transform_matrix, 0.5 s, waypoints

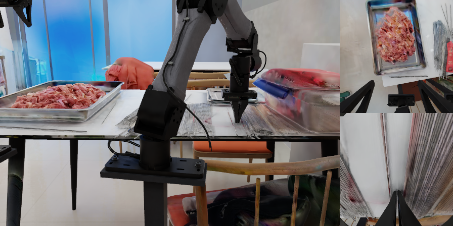R 356 -412 13, -2 0 -100, 8 -100 0, 4. L 278 268 305, 47 -2 -88, -2 -100 1, 92. Camera -524 -353 262, 95 17 -26, 18 -98 0
right matrix: 0.997 0.082 -0.017 0.356 0.082 -0.997 0.001 -0.412 -0.017 -0.002 -1.000 0.013; gripper: 0.004
left matrix: 0.881 -0.024 0.473 0.278 -0.015 -1.000 -0.023 0.268 0.473 0.013 -0.881 0.305; gripper: 0.092

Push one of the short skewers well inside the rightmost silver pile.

right matrix: 0.996 0.080 -0.024 0.358 0.080 -0.997 -0.012 -0.427 -0.025 0.010 -1.000 0.011; gripper: 0.003
left matrix: 0.881 -0.025 0.473 0.278 -0.016 -1.000 -0.023 0.268 0.474 0.013 -0.881 0.305
